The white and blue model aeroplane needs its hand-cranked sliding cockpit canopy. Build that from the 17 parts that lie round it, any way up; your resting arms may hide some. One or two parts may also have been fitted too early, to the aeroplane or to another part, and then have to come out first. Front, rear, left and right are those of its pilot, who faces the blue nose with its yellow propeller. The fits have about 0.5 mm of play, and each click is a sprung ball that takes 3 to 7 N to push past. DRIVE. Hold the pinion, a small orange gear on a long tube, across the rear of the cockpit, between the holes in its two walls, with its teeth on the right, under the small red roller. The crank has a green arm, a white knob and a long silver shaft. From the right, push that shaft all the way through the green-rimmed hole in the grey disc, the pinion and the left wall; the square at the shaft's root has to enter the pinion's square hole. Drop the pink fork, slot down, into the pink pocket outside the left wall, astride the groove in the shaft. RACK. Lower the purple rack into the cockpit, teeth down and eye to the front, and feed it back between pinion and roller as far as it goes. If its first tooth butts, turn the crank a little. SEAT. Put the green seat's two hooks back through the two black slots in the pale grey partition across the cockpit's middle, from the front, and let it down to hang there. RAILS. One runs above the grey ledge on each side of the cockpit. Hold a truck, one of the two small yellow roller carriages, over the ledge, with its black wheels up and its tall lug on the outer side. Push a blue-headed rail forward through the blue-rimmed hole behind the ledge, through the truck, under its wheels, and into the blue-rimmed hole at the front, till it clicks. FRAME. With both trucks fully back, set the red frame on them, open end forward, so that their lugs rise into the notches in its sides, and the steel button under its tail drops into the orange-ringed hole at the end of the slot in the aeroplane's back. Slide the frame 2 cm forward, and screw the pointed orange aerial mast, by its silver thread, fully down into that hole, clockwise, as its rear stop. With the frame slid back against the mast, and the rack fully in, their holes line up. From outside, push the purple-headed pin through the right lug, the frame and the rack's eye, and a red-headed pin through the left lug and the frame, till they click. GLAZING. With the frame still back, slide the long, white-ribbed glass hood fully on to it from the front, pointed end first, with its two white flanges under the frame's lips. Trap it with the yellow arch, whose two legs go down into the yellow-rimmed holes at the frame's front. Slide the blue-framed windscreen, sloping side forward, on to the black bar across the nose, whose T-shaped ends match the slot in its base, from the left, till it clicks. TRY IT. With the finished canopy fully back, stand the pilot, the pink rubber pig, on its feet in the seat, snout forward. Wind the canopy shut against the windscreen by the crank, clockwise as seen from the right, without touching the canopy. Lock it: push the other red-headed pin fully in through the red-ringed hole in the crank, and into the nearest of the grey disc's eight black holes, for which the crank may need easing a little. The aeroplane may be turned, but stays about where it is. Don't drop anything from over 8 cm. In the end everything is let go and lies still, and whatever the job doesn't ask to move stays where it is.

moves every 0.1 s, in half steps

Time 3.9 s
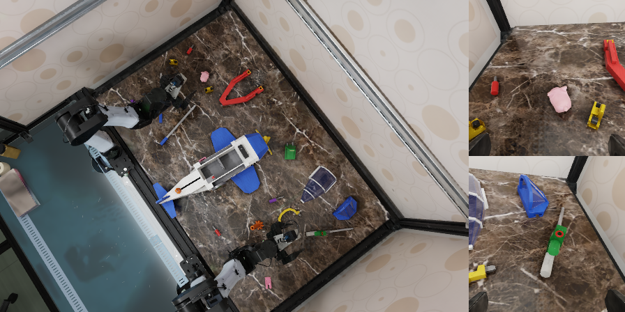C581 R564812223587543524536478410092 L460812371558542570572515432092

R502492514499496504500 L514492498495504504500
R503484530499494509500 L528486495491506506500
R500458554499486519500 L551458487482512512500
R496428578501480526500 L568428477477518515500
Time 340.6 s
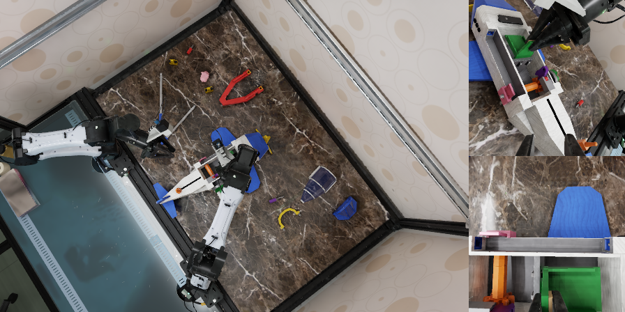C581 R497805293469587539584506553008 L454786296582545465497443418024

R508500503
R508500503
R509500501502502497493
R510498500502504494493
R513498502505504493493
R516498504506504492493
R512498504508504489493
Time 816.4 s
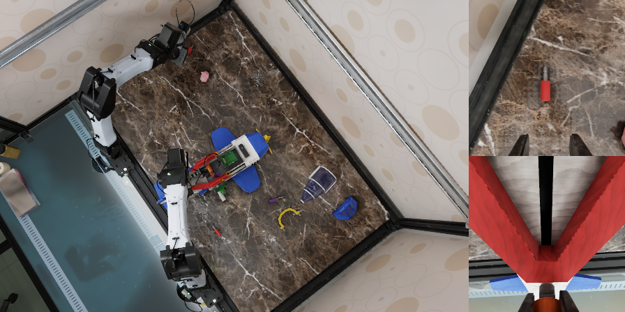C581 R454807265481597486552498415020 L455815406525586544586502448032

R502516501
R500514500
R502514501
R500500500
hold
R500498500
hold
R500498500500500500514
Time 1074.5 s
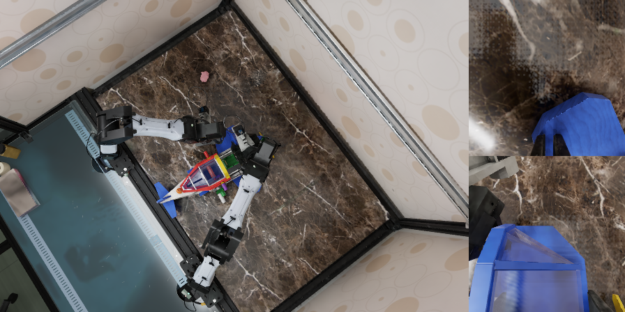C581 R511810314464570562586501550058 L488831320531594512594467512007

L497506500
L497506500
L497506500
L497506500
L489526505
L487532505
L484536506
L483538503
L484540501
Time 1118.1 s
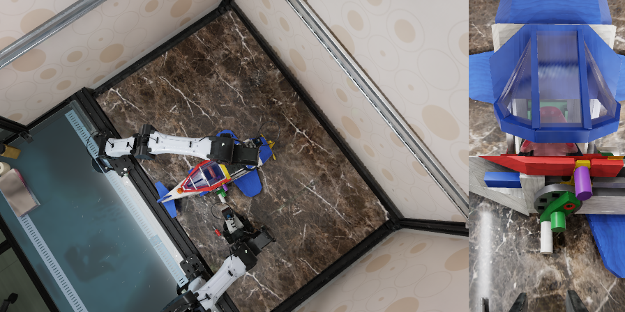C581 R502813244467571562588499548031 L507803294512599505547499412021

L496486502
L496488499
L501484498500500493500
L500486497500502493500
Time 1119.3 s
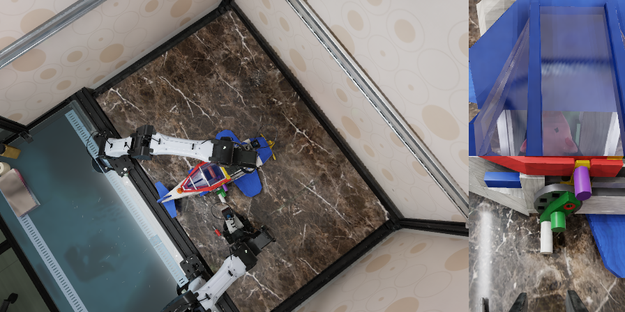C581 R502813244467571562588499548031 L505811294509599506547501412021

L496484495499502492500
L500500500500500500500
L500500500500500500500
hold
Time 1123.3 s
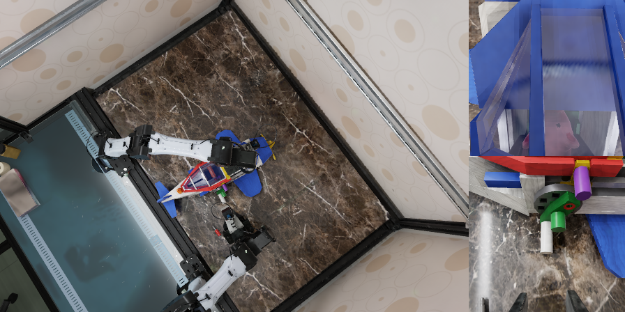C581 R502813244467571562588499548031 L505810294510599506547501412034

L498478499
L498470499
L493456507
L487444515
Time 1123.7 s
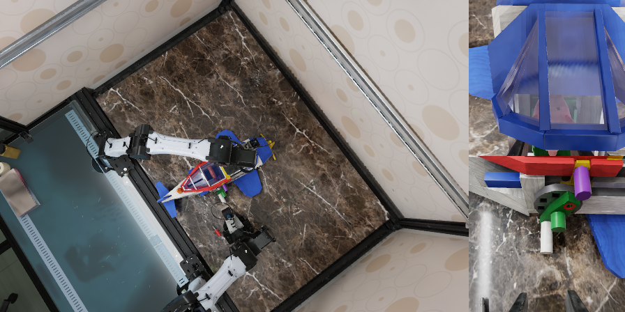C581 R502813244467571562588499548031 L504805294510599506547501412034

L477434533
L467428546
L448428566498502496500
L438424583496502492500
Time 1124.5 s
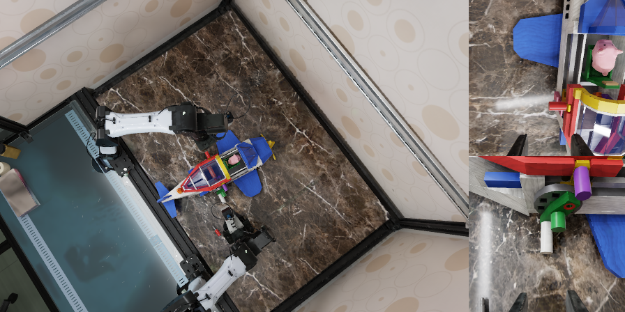C581 R502813244467571562588499548031 L483784308517598491550483415034

R497506505 L490444456453514456500
R495514511 L502460460460514464500
R489526522 L514478473474510474500
R483538530 L520486485482508480500
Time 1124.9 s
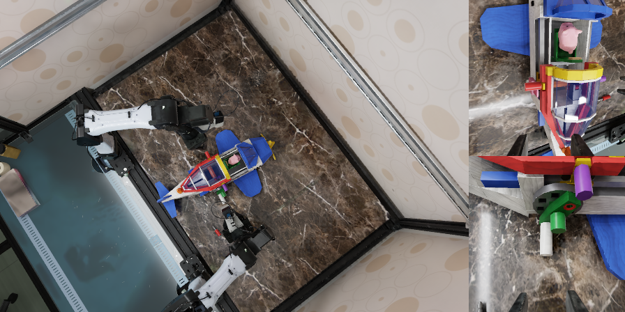C581 R501816245466571562588500548031 L479779303528592474544464418034

R484540533 L520490492489506485500
R492536536501502498500 L518492496492504487500
R501526530 L516494499494504488500
R503520527 L513494499495504489500
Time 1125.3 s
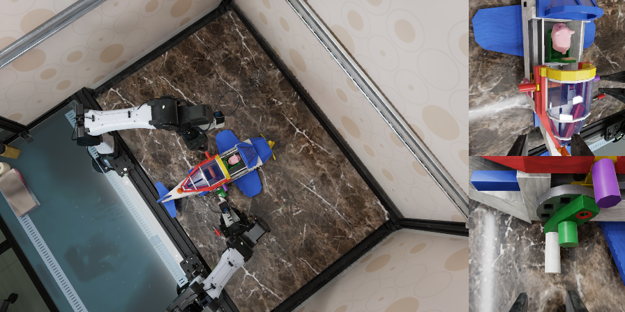C581 R498821249464570562587502548031 L480778302530591472542461418034

R503514520501504496500 L513494499495504489500
R502512514 L514494500495502489500
R501512508 L514494500495502489500
R501510506 L514496500495502489500
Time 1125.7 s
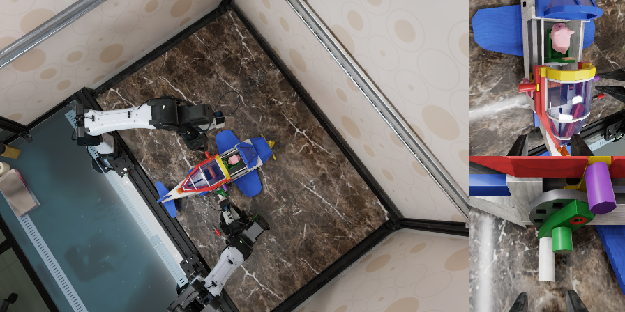C581 R499821251465570563588501547031 L480778302530591472542461418034

R500508503 L514496500495502489500
R500508503 L513494499495502489500
R500508503 L513494499495502489500
R500508503 L512494501495502489500
R499508502 L512496501495502489500
R499508502 L512494501495502489500
R499508502 L513494499495502489500
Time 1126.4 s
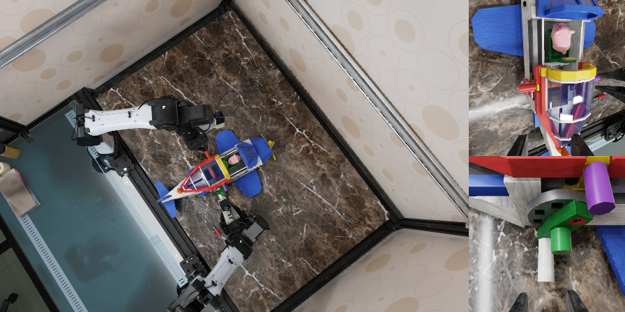C581 R499821251466570563588501547031 L480778302529591472542461418034

R499508502 L514492500495502489500
R500508500 L514492500495502489500
R500508500 L514492500495502489500
R500506500 L514492500495502489500
R499506502 L514492500495502489500
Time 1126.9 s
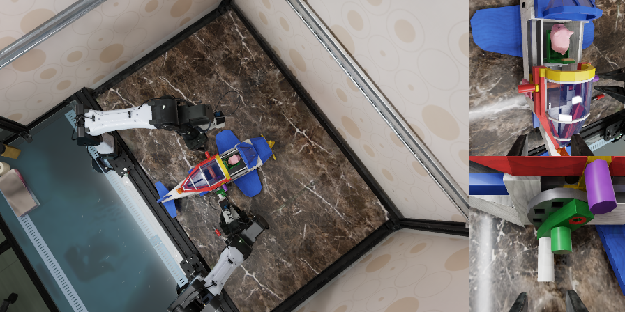C581 R499822251466570563588501547031 L481778302530591471542460418034

R499506502 L512494501497502490500
R500506500 L507494500499502492500
R500506500 L503496500
R500506500 L501496498
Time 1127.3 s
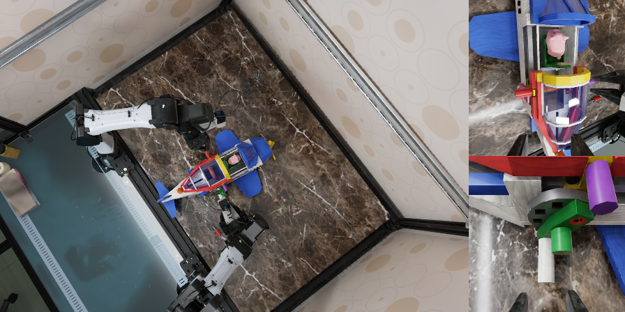C581 R499822251466570563588500547031 L482778302533590471541458419034

R500506500
R500506500
R500506500
R500504500
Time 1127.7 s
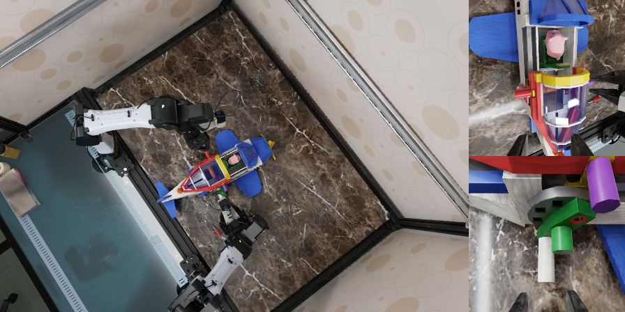C581 R499822251466570563588500547031 L482778302533590470540458419034

hold
hold
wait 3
R499502504
R498506506
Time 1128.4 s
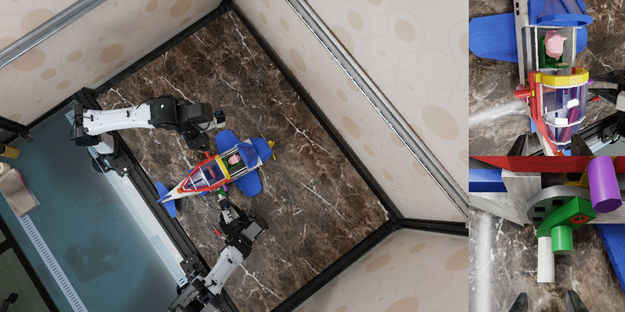C581 R499823251467571562588500547031 L482778302534589470540458418034

R495512511
R492516514
R492518519
R495516521501500498500
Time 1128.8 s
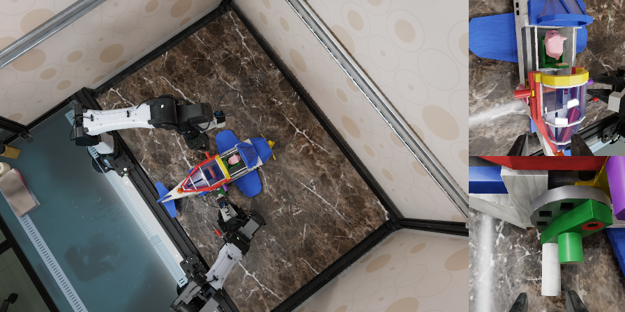C581 R496825253465571561588501548031 L482778302534589470540458418034

R499514519
R502506514
R502506511
R501506513
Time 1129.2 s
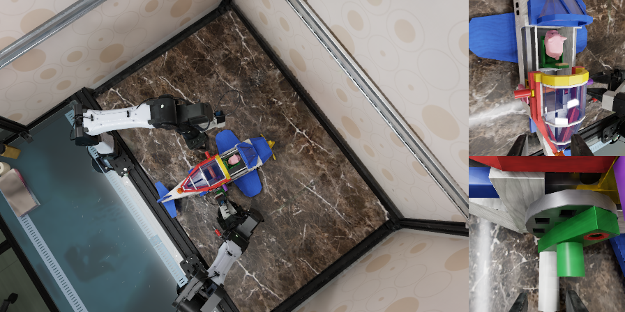C581 R496827255466571562588500548031 L482778302534589470540458418034

R498510513
R497510510
R500508510
R501504508
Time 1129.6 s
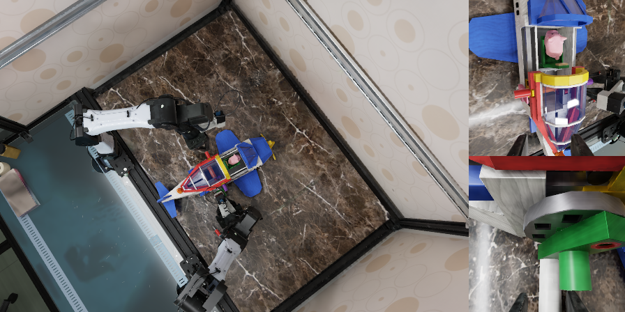C581 R495829256466571562588501548031 L482778302534589470540458418034

R503502507
R502500504
hold
hold
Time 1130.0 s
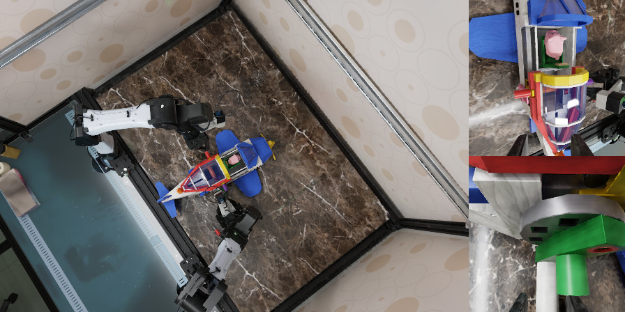C581 R495829257466571562588500548031 L482778302534589470540458418034

hold
R502500501498500499495
R500500500498500499495
R502500501498500499495
R502498501500500500495
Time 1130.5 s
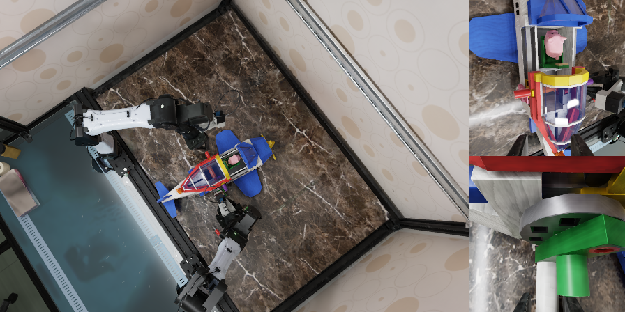C581 R495829257467571562588500548024 L482778302534589470540458418034

R502498501500500500495
R502498501500500500495
R502498501500500500495
R502498501500500500495
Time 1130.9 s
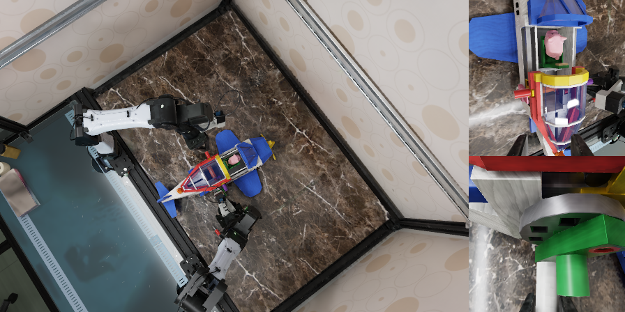C581 R495829257467571562588500548018 L482778302534589470540458418034

R502498501500500500495
R502498501500500500495
R502498501500500500495
R500498500500500500495
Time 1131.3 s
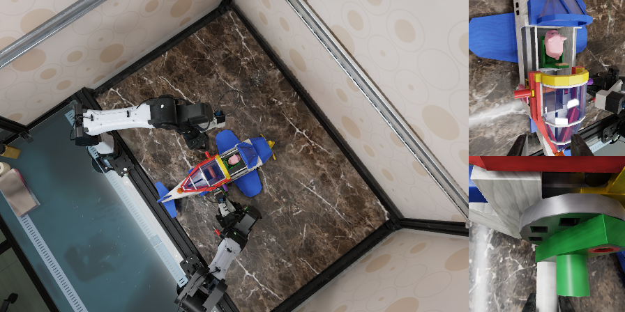C581 R495829257467571562588500548016 L482778302534589470540458418034

R500498500500500500508
hold
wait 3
R502492501
R502488504504500498500
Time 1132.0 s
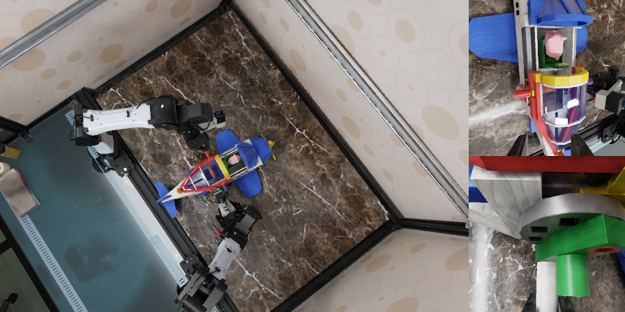C581 R495829257467571562588500548016 L482778302534589470540458418034

R500486503
R499484502
R496482499
R491478499
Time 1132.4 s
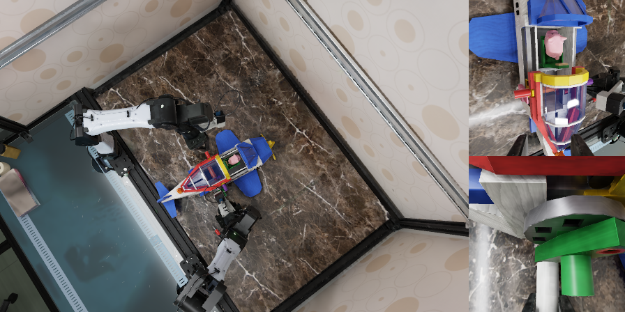C581 R495828256466572561588500548016 L482778302534589470540458418034

R493480500
R493478500505500496500
R496478499505500496500
R496476499505500496500
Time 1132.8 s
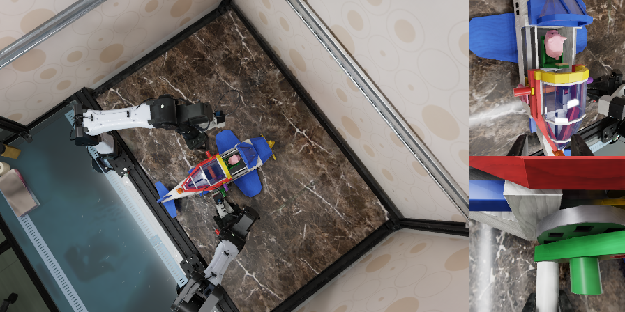C581 R493826256466572561588501548016 L482778302534589470540458418034

R499476504508500496500
R505478511509500494500
R508478516509500494500
R512476518510500493500
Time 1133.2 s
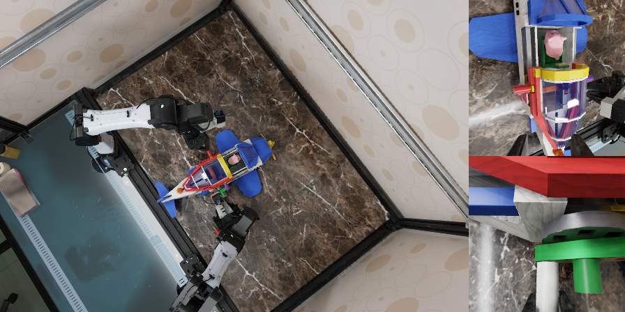C581 R493825255466572561588501548016 L482778302534589470540458418034

R510470517510500493500
R508466516510500493500
R507460515510500493500
R507462515512500494500
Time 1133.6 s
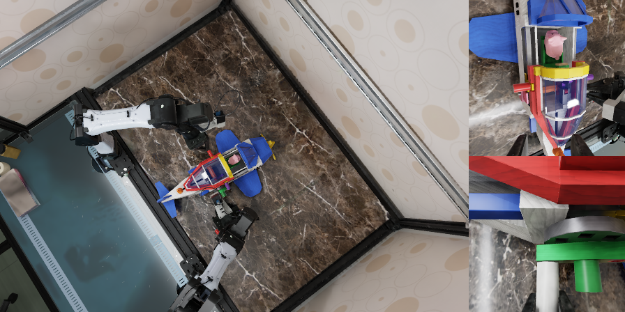C581 R492824255467572561588500548016 L482778302534589470540458418034

R508466516512498497500
R508466516512498497500
R508464516512498497500
R508458516512498497500
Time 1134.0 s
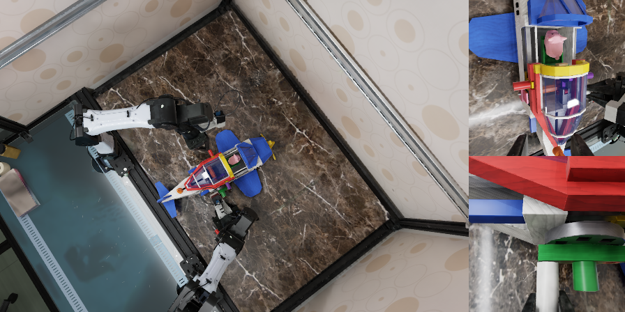C581 R492822255467572561588500548016 L482778302534589470540458418034

R510456517512498497500
R513454517512498497500
R513456517512498497500
R508466516511498498500
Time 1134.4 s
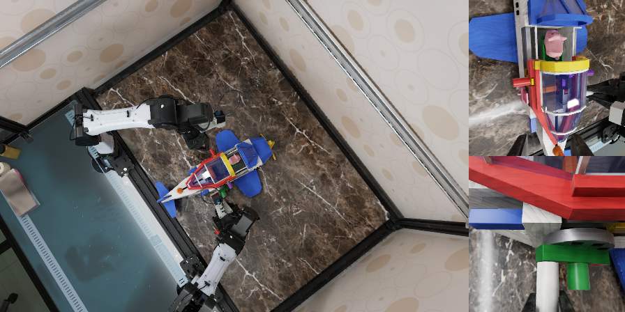C581 R493820256466572561588501548016 L482778302534589470540458418034

R507476515508498499500
R510476514508498499500
R513470517510498497500
R514468518511498498500
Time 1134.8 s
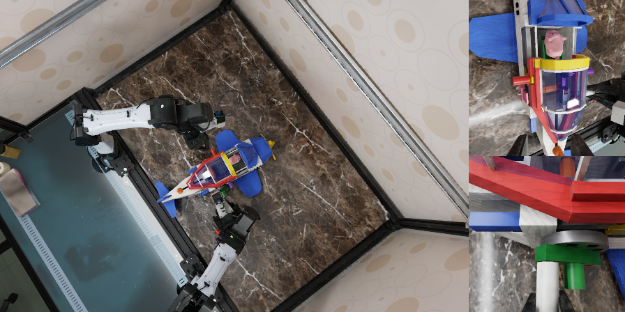C581 R493819256467572561588501547016 L482778302534589470540458418034

R516468519511496498500
R518468520511496498500
R518468520510496500500
R518472520510496500500
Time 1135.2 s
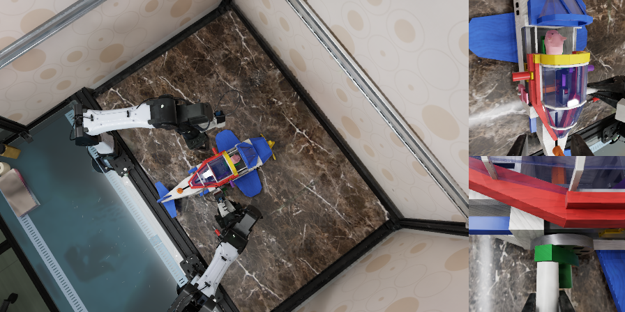C581 R495817257467572561588500547016 L482778302534589470540458418034

R519474518510496500500
R520474520511496498500
R520476520511496498500
R520478520511496498500
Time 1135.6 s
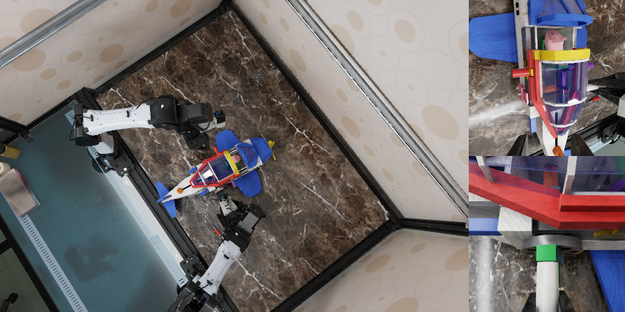C581 R497816258467573560588500548016 L482778302534589470540458418034

R522478521511496498500
R518478520513496499500
R513480517513496499500
R510478514513496499500
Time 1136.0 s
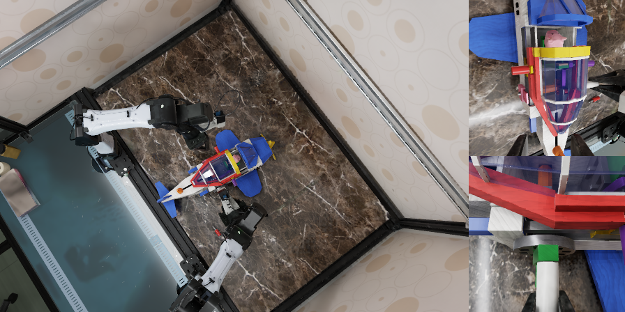C581 R499816259467573560588500548016 L482778302534589470540458418034

R510478514513498499500
R510478514513498499500
R510478514513498499500
R510478514513498499500
R510478514513498499500
R508480516511496498500
R500500500500500500500
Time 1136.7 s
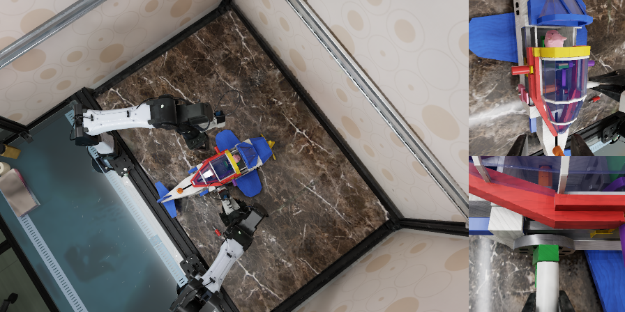C581 R499816259466572561588501548016 L482778302534589470540458418034

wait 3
R502494504503500500500
R505490506
R506488509506498499500
R509488511
R512490511
R512488514507498497500
